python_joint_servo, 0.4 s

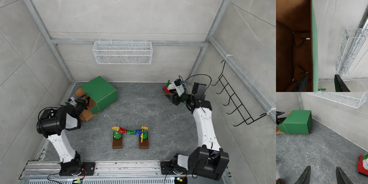R joints -13 74 70 -34 -52 -31, 358 -251 299, 65 65 -38, 71 -71 0, 40. L joints 13 113 34 82 28 -90, 458 326 138, 96 -26 4, -4 0 100, 46. Camera -124 -42 876, 65 -2 -76, -1 -100 2
right.servo_j([-0.230, 1.288, 1.220, -0.588, -0.903, -0.549])
right.gripper.move(0.040)
left.servo_j([0.221, 1.974, 0.596, 1.429, 0.488, -1.576])
left.gripper.move(0.046)

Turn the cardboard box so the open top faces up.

left.servo_j([0.183, 2.036, 0.712, 1.327, 0.440, -1.568])
left.gripper.move(0.037)
